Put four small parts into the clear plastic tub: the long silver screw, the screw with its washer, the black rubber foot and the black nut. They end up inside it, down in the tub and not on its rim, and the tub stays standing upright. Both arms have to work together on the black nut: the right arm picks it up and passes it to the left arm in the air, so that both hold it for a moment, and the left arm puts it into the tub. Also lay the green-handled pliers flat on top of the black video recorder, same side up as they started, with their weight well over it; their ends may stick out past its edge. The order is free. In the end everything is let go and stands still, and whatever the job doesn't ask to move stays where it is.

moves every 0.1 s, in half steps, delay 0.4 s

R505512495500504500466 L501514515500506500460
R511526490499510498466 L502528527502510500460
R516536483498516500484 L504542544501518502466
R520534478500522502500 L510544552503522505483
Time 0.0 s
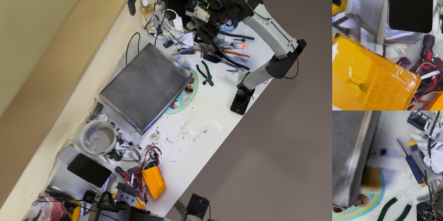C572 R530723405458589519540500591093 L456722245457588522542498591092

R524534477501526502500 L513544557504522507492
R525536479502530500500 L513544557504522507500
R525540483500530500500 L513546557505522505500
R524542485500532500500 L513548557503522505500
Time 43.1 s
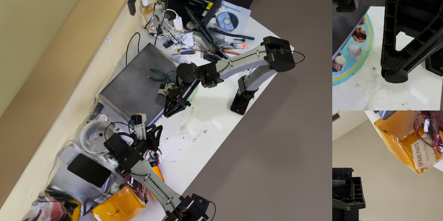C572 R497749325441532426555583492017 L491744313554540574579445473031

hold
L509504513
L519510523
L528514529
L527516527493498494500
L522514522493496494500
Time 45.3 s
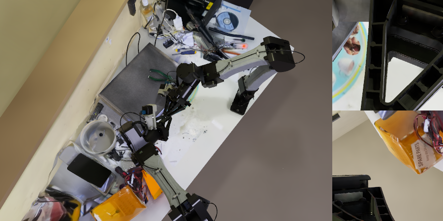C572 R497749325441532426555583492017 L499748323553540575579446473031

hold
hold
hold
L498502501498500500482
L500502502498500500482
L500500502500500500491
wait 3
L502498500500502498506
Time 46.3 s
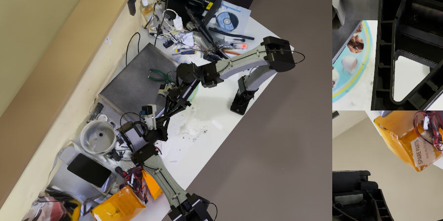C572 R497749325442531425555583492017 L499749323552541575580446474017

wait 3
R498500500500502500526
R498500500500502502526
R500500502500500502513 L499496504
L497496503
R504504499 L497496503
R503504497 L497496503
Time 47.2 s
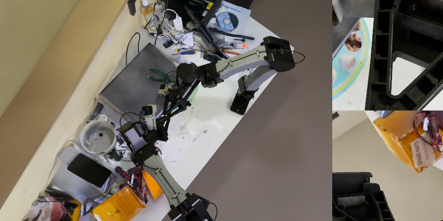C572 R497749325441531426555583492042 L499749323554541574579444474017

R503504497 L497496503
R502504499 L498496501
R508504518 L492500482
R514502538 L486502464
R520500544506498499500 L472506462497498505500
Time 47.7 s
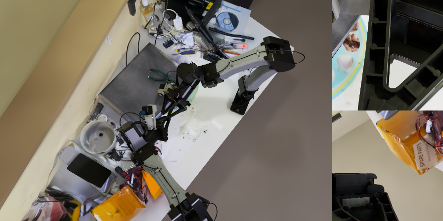C572 R497748325441531426554584492042 L499749323554540574579444473017

R526494537511494505500 L454504470496494509500
R529484534516490512500 L437504481492492515500
R526478539521490515500 L421516485488490518500
R522470544524488520500 L413530487481486518500
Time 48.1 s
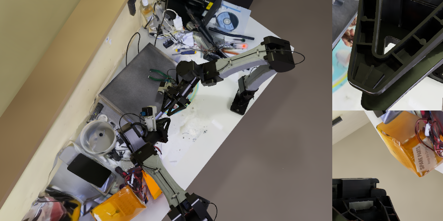C572 R497750330440534427557582491042 L498750320554542573578442475017

R516460543525488524500 L408534488478484522500
R516460543527486527500 L410534491478484522500
R518464543527486525500 L410534491479482520500
R518464543527486525500 L410538491477482517500
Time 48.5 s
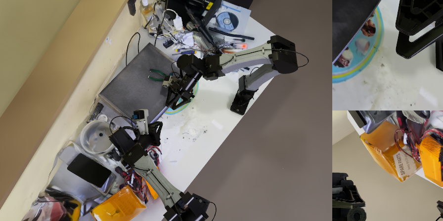C572 R502752337443542430560580499042 L488751317549549572581445482017

R518464543527486527500 L410540489476482515500
R518464543528486527500 L410540489474482514500
R518466543529486525500 L410538489474480516500
R518466545529486525500 L410538489474478516500
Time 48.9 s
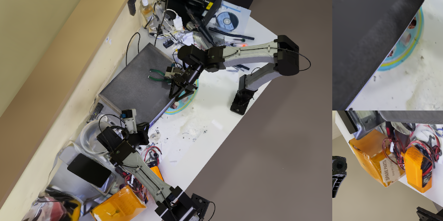C572 R505751345444549433557581511042 L475754318539559570587451493017

R518466545529486523500 L409538486472478516500
R518468545529486523500 L409540485470476513500
R516468545529486523500 L407542484470474513500
R516472547529488523500 L408544482471474511500
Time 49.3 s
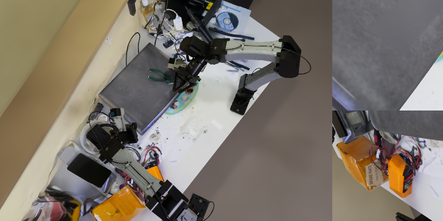C572 R509749353444554438552582524042 L462759319529569566591458504017

R517474549532488522500 L408544480471474511500
R517478549532488520500 L410548481471474511500
R517480549533488518500 L412550481471472511500
R517482551533488516500 L416556480468470513500
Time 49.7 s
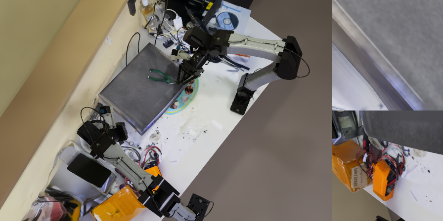C572 R512747361443558442547581536042 L449763319518579559593467516017

R517484551531490516500 L419562479468470513500
R516486553532490514500 L426570476466468514500
R517488551530490511500 L431574477464468514500
R510490537522490509500 L452554478472474512500
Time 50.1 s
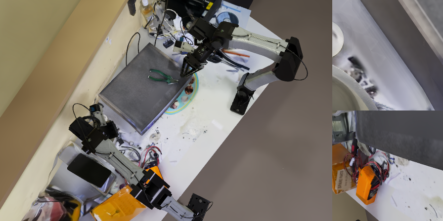C572 R516744368442562448541578548042 L437769320506586551593477527017

R509492533520492509500 L460550480475476510500
R511492529519492509500 L467546484479478511500
R511490531517494508500 L467550490479478511500
R507490524513494505500 L476544488482482508500
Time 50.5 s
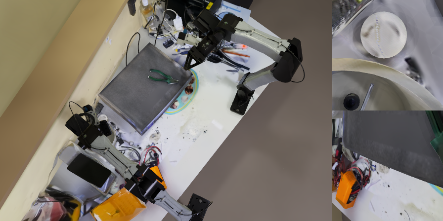C572 R518743376440566455535573559042 L427779318495592538591488540017

R506492520511496505500 L482540488486486505500
R506492518511496505500 L484532488491488504500
R508492518509496504500 L491530487493490503500
R508492518509498504500 L495536485492490498500
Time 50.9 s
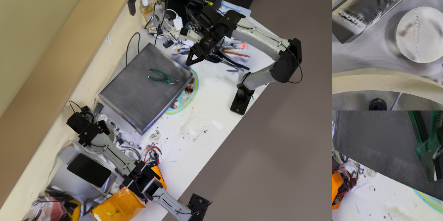C572 R520743380439567458532569565042 L423785318489595530589496546017

R506492518509498504500 L503546480491492496500
R505492515508498502500 L505550479489492493500
R505490514508498502500 L508554477489492493500
R504492511505498503500 L507546479489492495500
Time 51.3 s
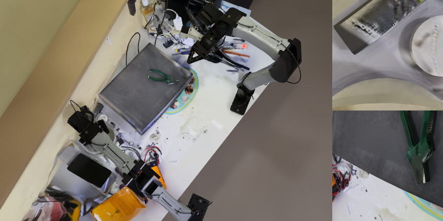C572 R521742383439568460530567568042 L421786319484594531588499547017

R504494507 L508542477489492493500
R503494505 L505536479491492496500
R501494502 L505534481491492496500
R501494502 L507534479491492494500
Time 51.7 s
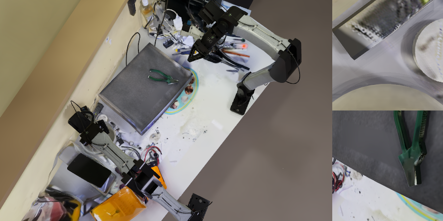C572 R522742385438569462529564571042 L421789319484594531588499548017

R501494502 L507530479491492494500
R500494502 L506526483491492496500
R500496500 L503516488495494497500
L500510492
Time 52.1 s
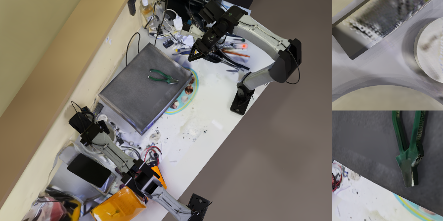C572 R522742385438569463528564572042 L421790319484594530588499548017

L501508494
L503506497
L502504499
hold
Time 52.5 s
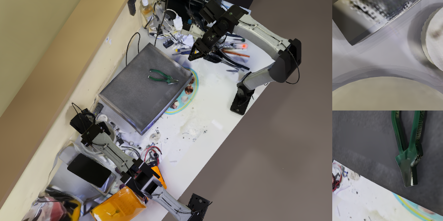C572 R522742386438569463528564572042 L421792317485595527586499551017

hold
hold
hold
L500498502500502500514
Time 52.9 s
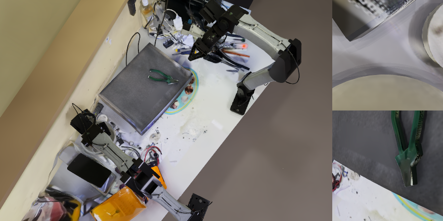C572 R522742386438569463528564572042 L422793317485595526586499551017

L500498502500502500514
L500496502501502502508
L497492505
L497490503
L498490501
